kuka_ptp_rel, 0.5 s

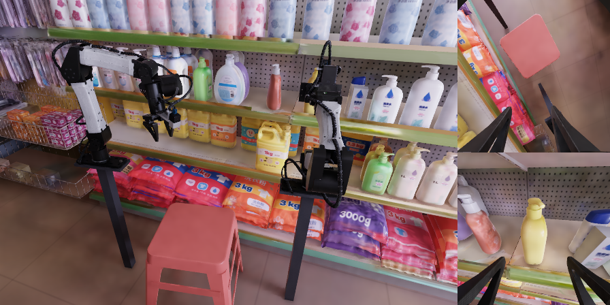R joints 1 19 39 -31 0 0, 217 -417 443, 98 1 -19, 1 -100 1, 94. L joints -83 86 74 -69 11 36, 5 129 301, -18 -18 -97, -86 50 6, 60. Camera -844 -299 774, 84 18 -51, 21 -98 0

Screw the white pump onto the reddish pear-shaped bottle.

R: PTP_REL {A1 -0.33, A2 -0.22, A3 -0.12, A4 0.00, A5 -0.32, A6 0.04}
R: GRIP(94.0)
L: GRIP(60.9)
